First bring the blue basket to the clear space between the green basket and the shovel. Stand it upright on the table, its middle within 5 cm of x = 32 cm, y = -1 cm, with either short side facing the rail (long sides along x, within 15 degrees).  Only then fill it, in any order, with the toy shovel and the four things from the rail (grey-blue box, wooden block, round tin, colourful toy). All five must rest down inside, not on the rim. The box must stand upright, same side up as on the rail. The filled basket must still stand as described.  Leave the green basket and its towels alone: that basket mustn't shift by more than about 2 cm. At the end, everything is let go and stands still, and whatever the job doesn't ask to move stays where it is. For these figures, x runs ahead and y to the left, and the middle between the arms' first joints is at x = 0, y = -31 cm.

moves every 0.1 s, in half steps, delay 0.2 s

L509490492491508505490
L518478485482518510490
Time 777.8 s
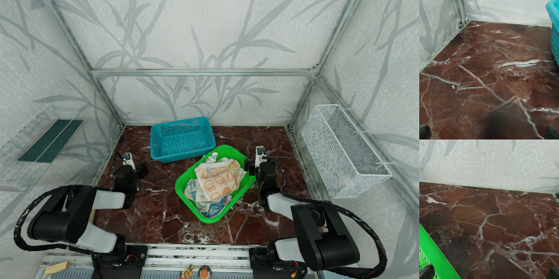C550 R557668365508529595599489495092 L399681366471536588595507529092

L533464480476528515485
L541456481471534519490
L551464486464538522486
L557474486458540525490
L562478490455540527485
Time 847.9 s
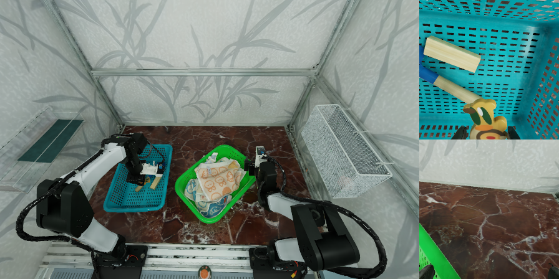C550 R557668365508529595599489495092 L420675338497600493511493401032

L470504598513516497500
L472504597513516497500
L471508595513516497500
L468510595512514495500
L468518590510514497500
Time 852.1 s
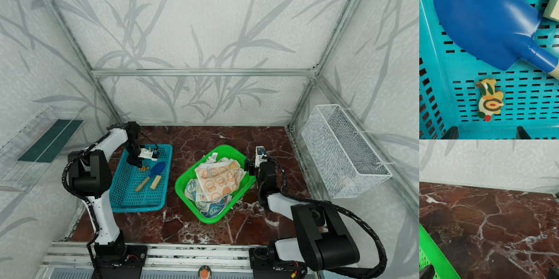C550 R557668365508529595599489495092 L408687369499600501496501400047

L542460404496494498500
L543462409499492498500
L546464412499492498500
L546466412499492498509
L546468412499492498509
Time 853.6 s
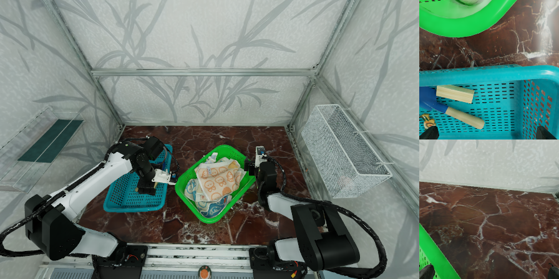C550 R557668365508529595599489495092 L442666326502600503492504400079

L530498420499486508500
L528502421499484508500
L526508423501484507500
L528510424502484506500
L528514427501484504500
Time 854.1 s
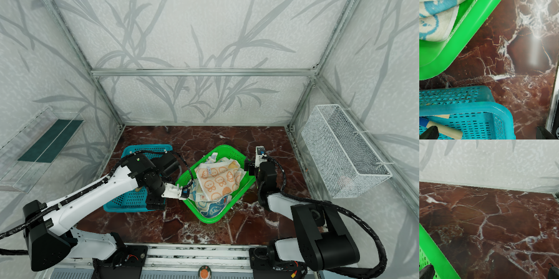C550 R557668365508529595599489495092 L454665310501600502491502400079

L530516430503484503500
L531522435503484503500
L535526436503484503500
L538532439503484503500
L539538441503484503500
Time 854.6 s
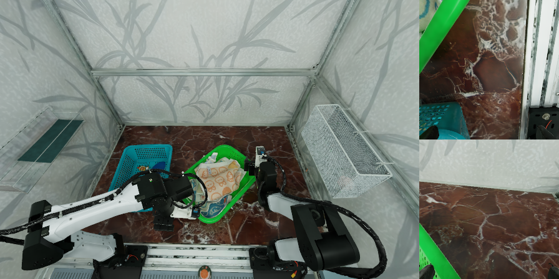C550 R557668365508529595599489495092 L462667294499600500491500400079

L539542441503486503500
L539542441504486502500
L539542441504486502500
L540542442503486500500
L542542444503486500500
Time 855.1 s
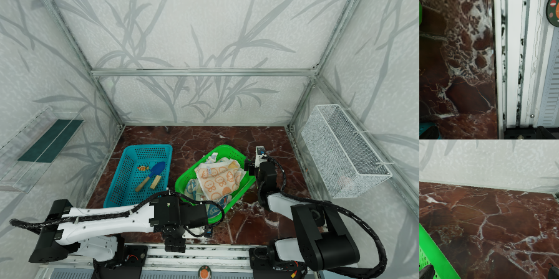C550 R557668365508529595599489495092 L472673280498600500491500400079

L543538443503488497500
L548536442503488497500
L552530443503488495500
L543516464502488493500
L537514469502488493500
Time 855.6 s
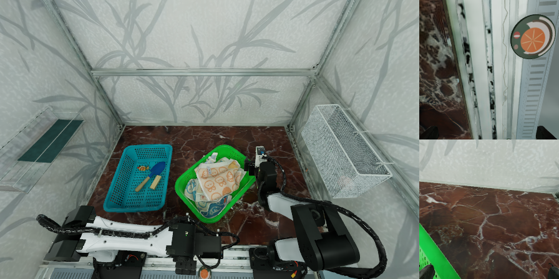C550 R557668365508529595599489495092 L480682266495600500492500400079

L534510472502490493500
L534514472503492495500
L528514474503494495500
L522510479502494496500
L520506486502492496500
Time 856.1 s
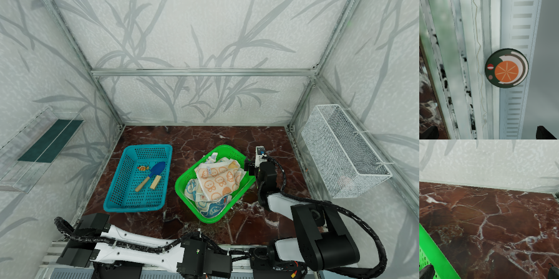C550 R557668365508529595599489495092 L487686258497600500494499400079

L518504487502494496500
L517504489503494497500
L514504488503496497500
L514506488503494497500
L512504493503494497500
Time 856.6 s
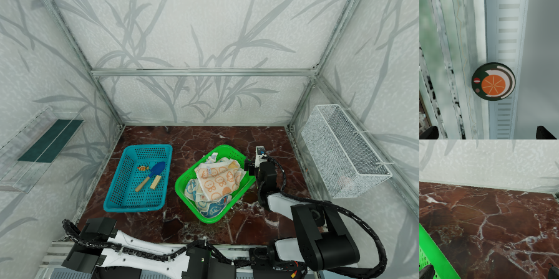C550 R557668365508529595599489495092 L489688255497600499495499400079

L510502497503494497500
L508500501
L504498502
L504498502
L503498503
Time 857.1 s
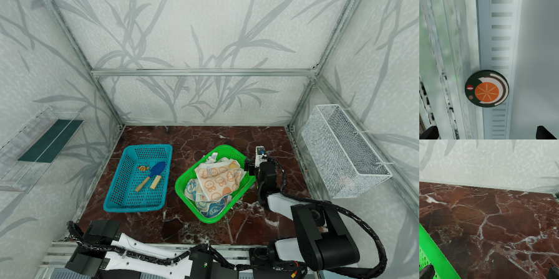C550 R557668365508529595599489495092 L491689253498600499496499400079

L503498503
L503498503
L503498503
L501498504
L501498504
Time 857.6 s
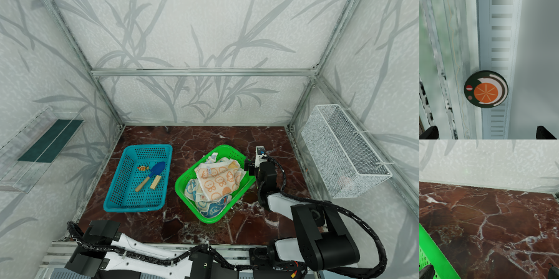C550 R557668365508529595599489495092 L491689253498600499498499400079

L503498503
hold
hold
hold
hold
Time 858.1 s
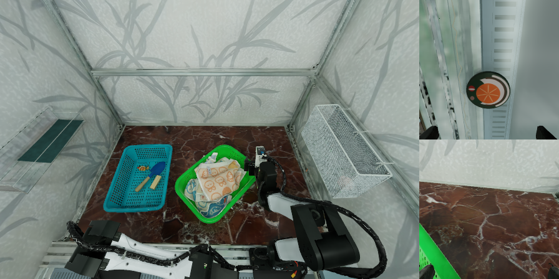C550 R557668365508529595599489495092 L491689253499600501498501400079

L498516501
L496534501
L493550501
L487558503
L487556503
L490548503
L490542503
L490538503
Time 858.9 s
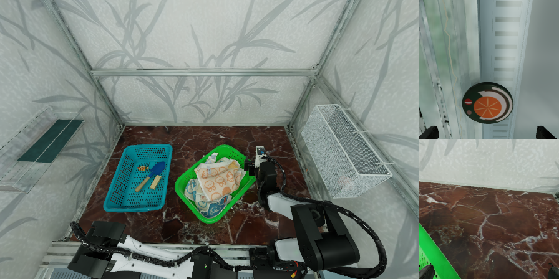C550 R557668365508529595599489495092 L491695253499600500498500400079

L487536503
L485534504
L483534504
L483534504502502506500
L483528504502502506500
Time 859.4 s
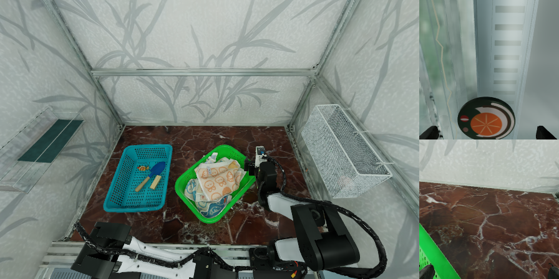C550 R557668365508529595599489495092 L492698253501600500498500400079

L483524504502502506500
L483520504501502507495
L480520504501502507495
L480520504501502507490
L480518504501502507490
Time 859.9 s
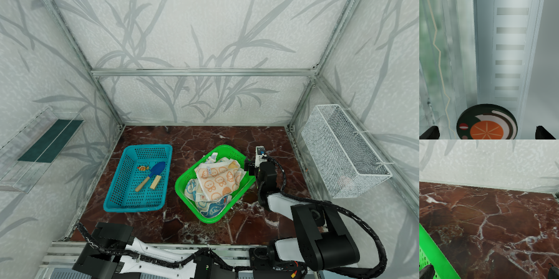C550 R557668365508529595599489495092 L493700253501600501498501400077

L484516503501502507490
L488510502501502504490
L490510503501502504490
L491508505501500504490
L491508505503500503490
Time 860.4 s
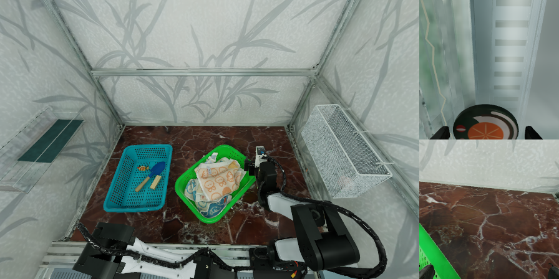C550 R557668365508529595599489495092 L492701253500600500498500400059

L491508502503500503490
L491508502501500504490
L491508505501500504495
L491508505503500503495
L491508502501500504495
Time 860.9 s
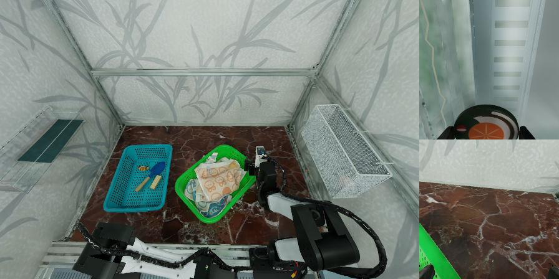C550 R557668365508529595599489495092 L492701253501600500497500400051

L491508502501500504505
L491508502
L491508502
L491508502
L491508502
L491508502
L491508502
L491508502
L491508502
L490508503
L491508505
L491508502
L490490503
L488470507
L477450522
L467428536
L462414551
L461408559
L454416560497498497500
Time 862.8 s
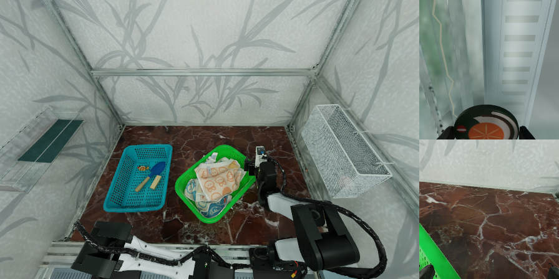C550 R557668365508529595599489495092 L488698256496600501497501400051

L448426559
L445432559
L444434558
R509490492501504504500 L445432556
R520480486504510507500 L447432555497502497500
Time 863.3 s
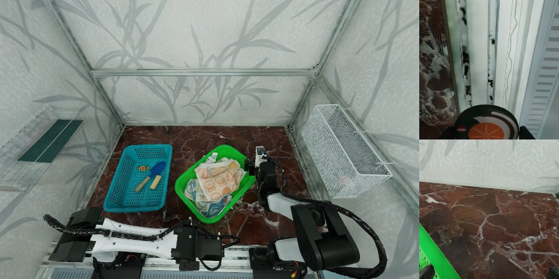C550 R557668365508529595599489495092 L479687269496600501500501400051

R532470476506514513491 L444436555
R541468468506518516491 L444438555
R553476458503524519491 L441440555
R558484451500526521495 L441440555496504498500
R563492442498528523493 L443442556
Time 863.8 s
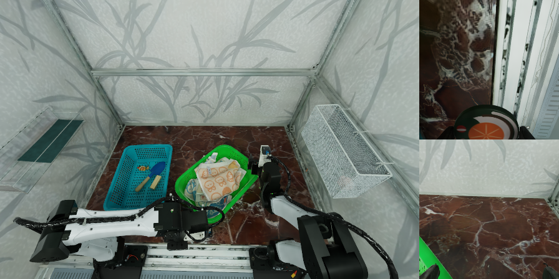C550 R560661362511524597599494490083 L470678281496600500502500400051

R567496436497530524495 L444442555
R564504430494530524500 L447440555498506494500
R562512427491532523500 L451438557501506492500
R556524421488530523500 L452440558501506492500
R554532418485530523500 L452446558502506490500
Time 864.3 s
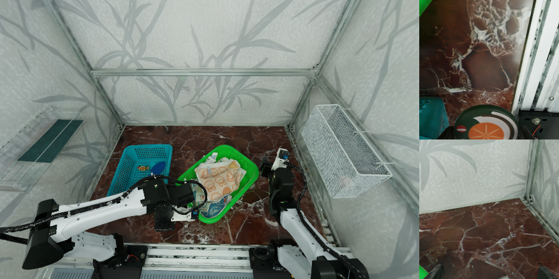C550 R572653352524520595596508474075 L457672294493600498504498400051

R550540413481530524500 L449452561502506490500
R546544412478530524500 L451458562502506490500
R542552410475530523500 L450462565504508489500
R539554410474530522500 L453466566505508490500
R536554407473528520500 L453474566505508490500
